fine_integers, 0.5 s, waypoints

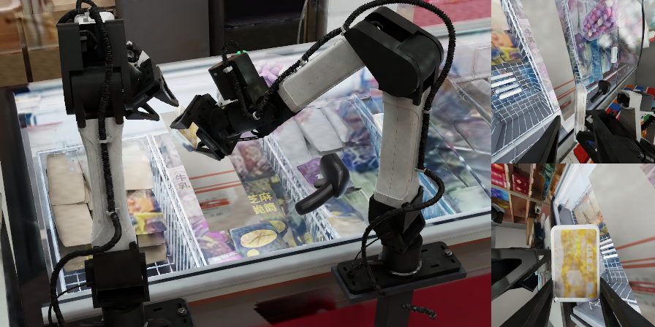R 347 41 538, 65 51 -56, -21 -59 -78, 60. L 397 72 572, 11 -66 -74, -22 -75 63, 44. Camera -874 312 1351, 78 -25 -58, -30 -95 0
34655,4129,53826,-21707,6266,-6960,6003,39744,7199,57227,24150,-2183,2400,4412

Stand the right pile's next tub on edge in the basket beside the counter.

34608,4185,53712,-21733,6255,-6898,5716,39380,5012,55377,23997,-2656,2965,4378
